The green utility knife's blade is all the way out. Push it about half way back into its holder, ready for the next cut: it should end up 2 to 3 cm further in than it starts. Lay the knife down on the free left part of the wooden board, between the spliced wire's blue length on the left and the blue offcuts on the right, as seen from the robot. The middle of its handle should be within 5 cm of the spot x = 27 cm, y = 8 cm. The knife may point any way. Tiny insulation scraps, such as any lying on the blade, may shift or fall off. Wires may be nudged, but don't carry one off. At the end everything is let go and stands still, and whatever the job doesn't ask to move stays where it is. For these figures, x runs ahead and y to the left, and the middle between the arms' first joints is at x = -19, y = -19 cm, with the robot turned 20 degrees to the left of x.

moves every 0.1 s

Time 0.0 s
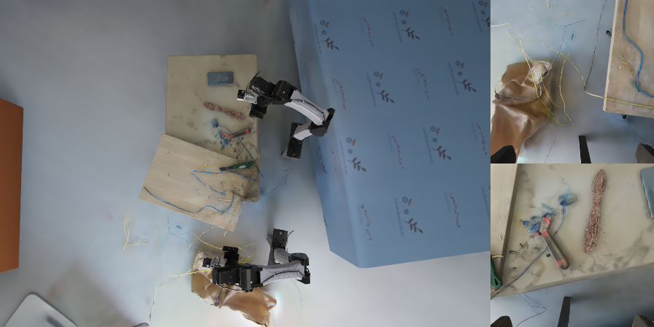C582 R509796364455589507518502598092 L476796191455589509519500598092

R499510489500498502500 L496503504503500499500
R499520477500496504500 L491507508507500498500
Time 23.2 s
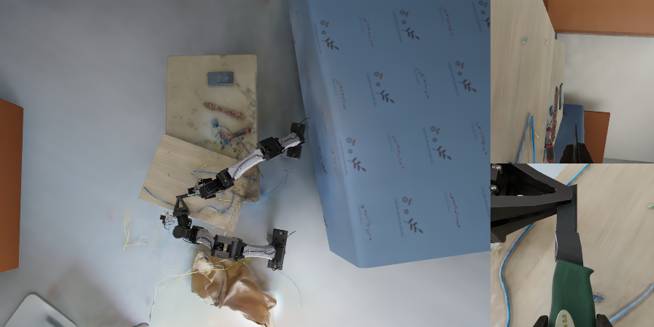C582 R439847265433572484477500597036 L415846259477507597494400506004

L500498499
L500498499
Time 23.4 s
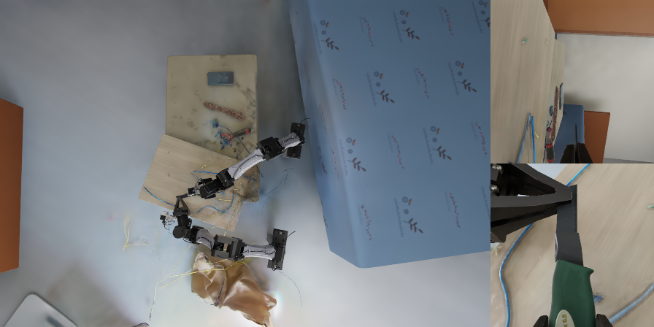C582 R439847265433572484476500597036 L415846259477507597494400506003

hold
R497495500499501501490 L507495502500502501498
R494490500498502503490 L513492506500504502498
R491486500498502505490 L521488509500506502498
R488482499497502507490 L529485513500508503498
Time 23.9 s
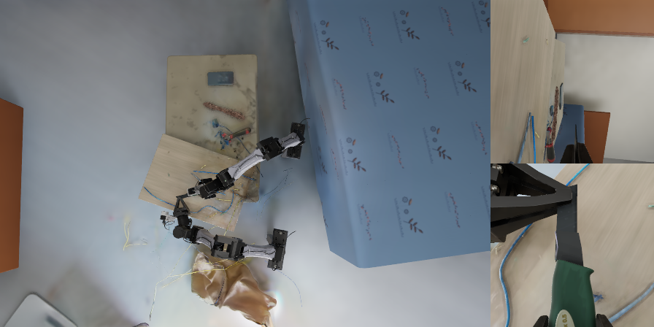C582 R440848265433573484476499597036 L415847259477507597494400506003

R487480499497503507490 L535483514500508503498
R484477499496503509490 L539480516501509504498
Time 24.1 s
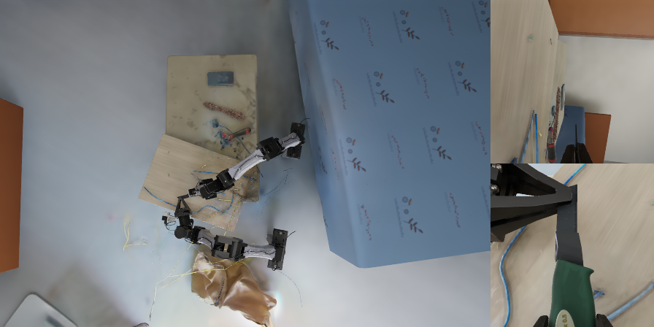C582 R441848264435574484475498597036 L417848258476508597493400506003

R481475500494504510490 L538477518501510505498
R478473501494505511490 L539474521502512506498
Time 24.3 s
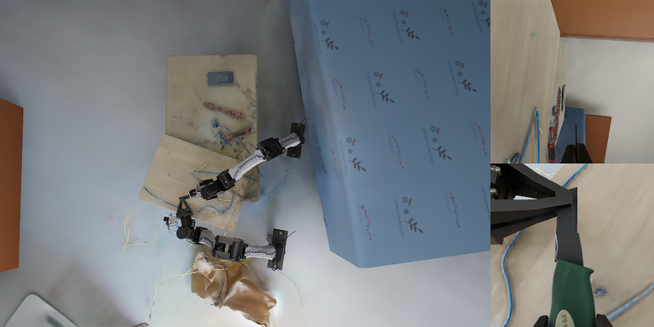C582 R441848264435574484474498596036 L418848257474508596493401507003

R477473503493506511490 L540474523502513506498
R477472503493506511490 L541473524502513506498
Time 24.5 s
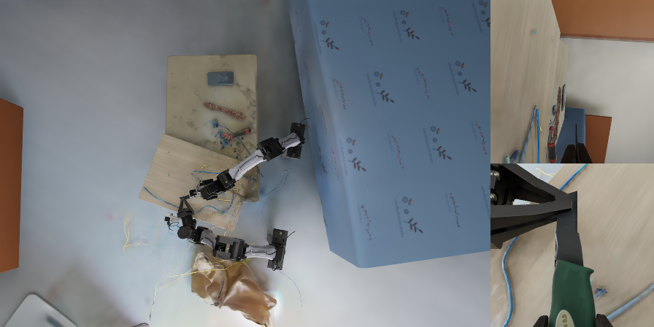C582 R442848264435574484474497596036 L420848258474509596493401507003

R476472503493506511490 L541473525502514506498
R476471503493506511490 L537473524502514506498
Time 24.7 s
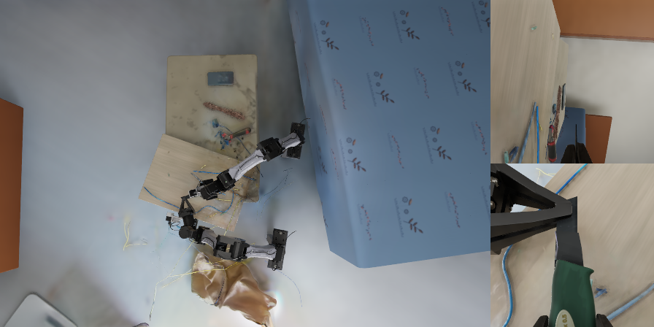C582 R441848264435574484474497596036 L421848258474509596493401507003

R476471503493506512490 L537473524502514506498
R476471503493506512490 L539473524502514506498
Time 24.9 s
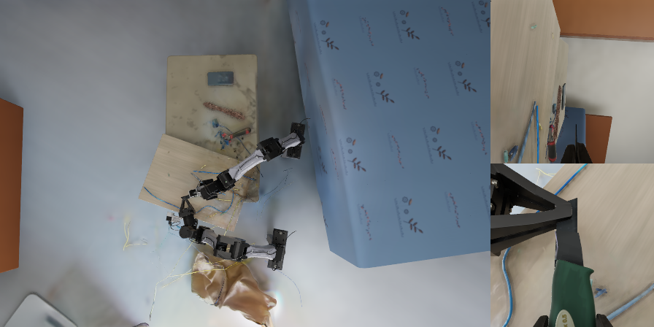C582 R441848264435574484474497596036 L421848258474509596493401507003

R475471503493506512490 L541472525502514506498
R475471503493506512490 L540473525502514506498
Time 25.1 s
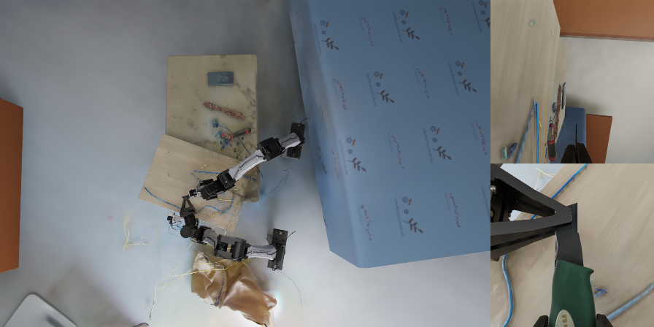C582 R441848264435574484473497596036 L423848258474509596493401507003

R475471503493506512490 L537473524502514506498
R475471503492506512490 L536473524502515506498
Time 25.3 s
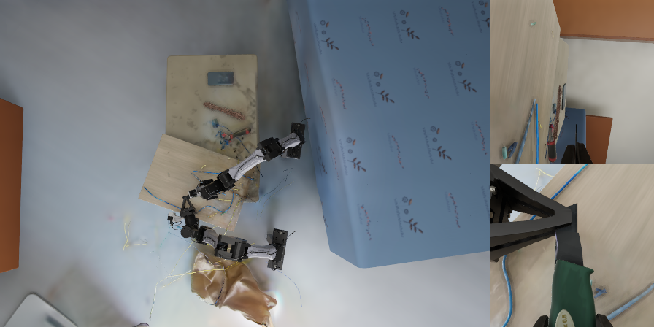C582 R441848264435574484473497596036 L423848258473509596493401507003

R475471503492507512490 L536473524502515506498
R475471503492507512490 L536473524502515506498
R475471503492507512490 L536473524502515506498
R475472503492507512490 L536474524502515505498
R475472503492507512490 L536474524502516505498
R475472503492507511490 L536474524502516505498
R483481502495505508490 L525482517502511504498
R490489501497503504490 L514490509501506502498
R493492501498502503490 L511492507501505502498
R496496501499502501490 L507495505500503501529
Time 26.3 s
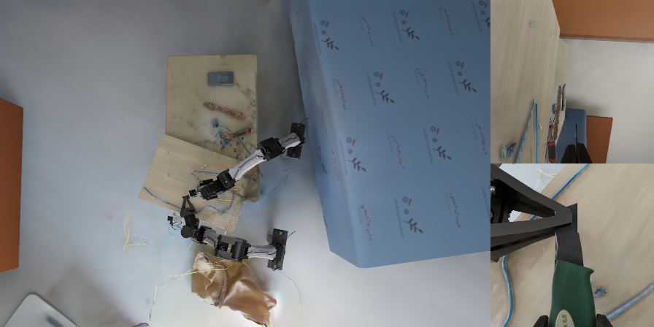C582 R441848264435574484473497596036 L423848258473509596493401507007

R499500501500501500490 L502499502500501500529
L503498497500501500520
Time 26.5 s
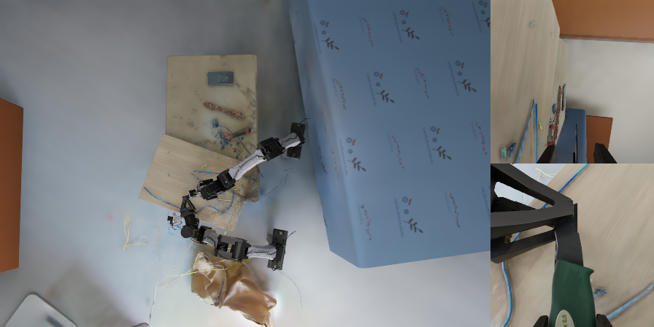C582 R441848264435574484473497596036 L423848258473509596493401507030

L505497493
L510496482
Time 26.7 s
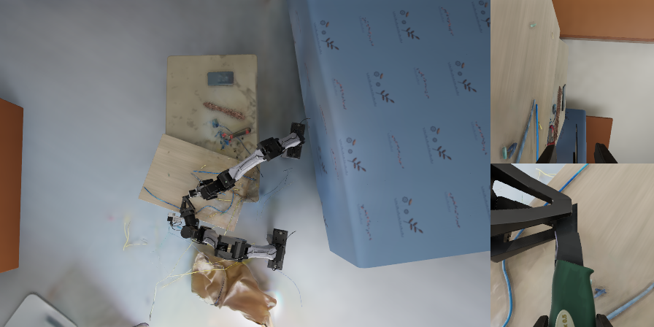C582 R441848264435574484473497596036 L422848257472509596493401507031

L514494470
R492506498499503500490 L519489463
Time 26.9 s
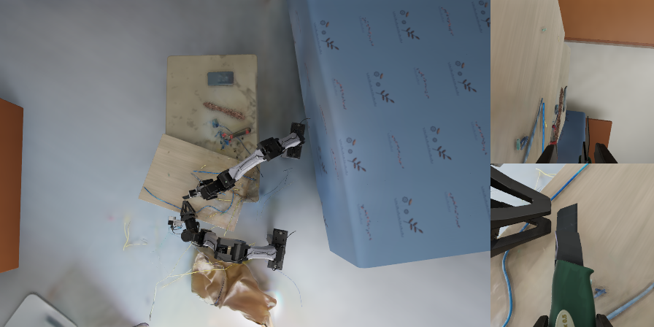C582 R441848264435574484473497596036 L423851251470510595489401507031

R484512496499506500490 L522478462500504503500
R474520494498510501490 L523464465501505506500
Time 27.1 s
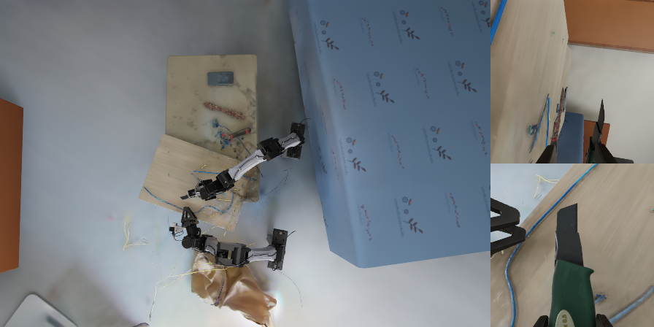C582 R438845263432572484476499597036 L424850244469510594488401507031

R469537493499512499490 L525460467501506506500
R480546498501510496490 L523470479500507505500
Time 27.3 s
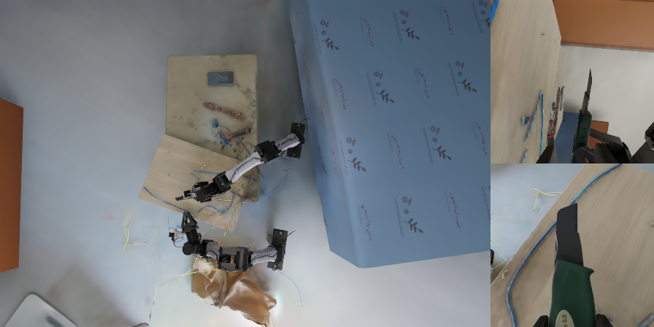C582 R433846260429569486481501598036 L425844237468508594492401506031

R486551500502510494490 L524474479500507503500
R487549501502509494490 L525478477499507500500
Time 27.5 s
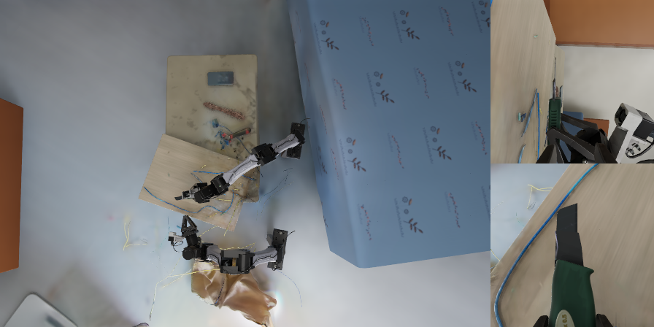C582 R430852260430571489485501599036 L426841234469507595495400506031

R487537500501508497490 L525483482499507498500
R493540501502506497490 L522481481500506498500
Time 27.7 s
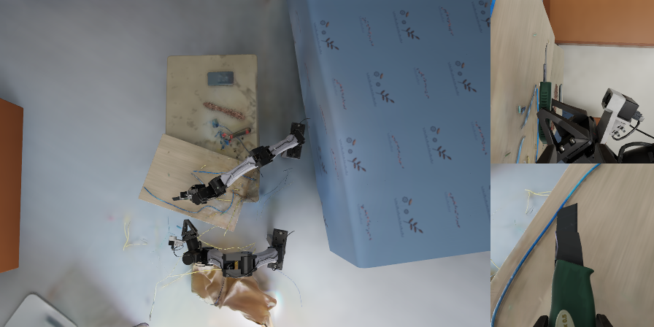C582 R427854259429570490488502599036 L427838229469508595495400506031

R500545504503504495490 L523483484500506498500
R500543503503503496490 L523489492500506497500
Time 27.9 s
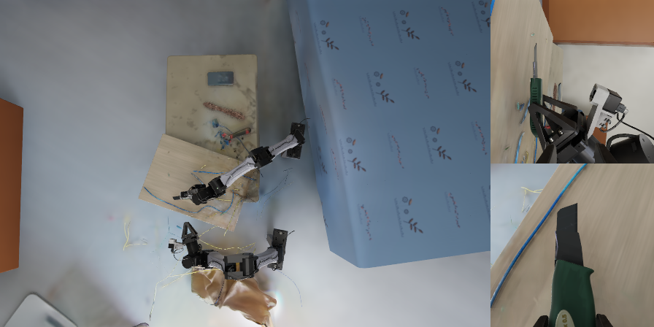C582 R428858260430571492490501599036 L428836226469508595495400506031

R500541502502502497490 L521492498500506497500
R499534501502502498490 L518495504500506498500
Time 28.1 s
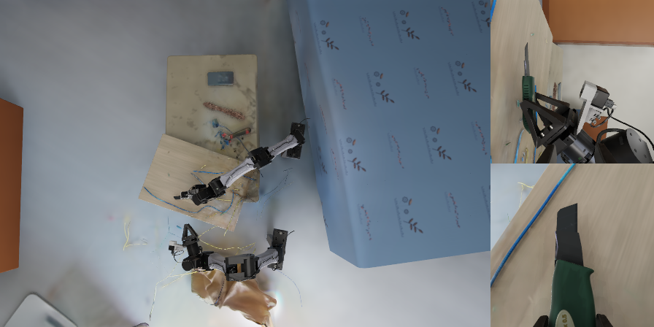C582 R428860260431572493491501600036 L428835224469508595495400507031

R499530501 L517496506500506497500
R499531501 L517496506500505498500
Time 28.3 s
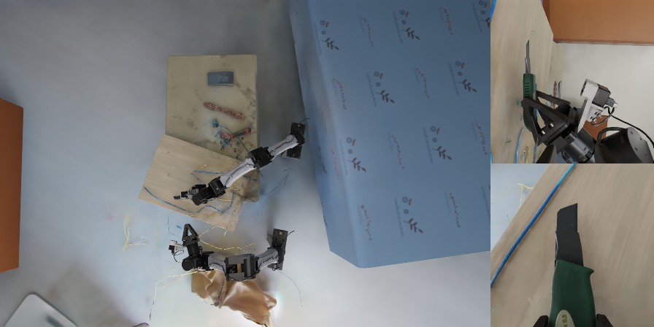C582 R428860260430571493491501600036 L429836224470508595495400507031

R500532501 L516495506500505498500
R500532501 L513494505500504499500
